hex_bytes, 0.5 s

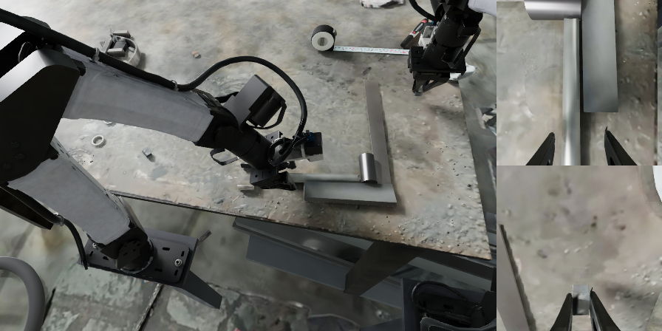R 342 530 512, 2 99 11, 98 0 -18, 14. L 31 541 301, 58 81 -6, -10 -1 -100, 46. Camera 574, -9 85 52, 99 11 0

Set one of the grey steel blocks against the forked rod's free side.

5F05C77478208397D8FFF7D17C66A792E7CE627807
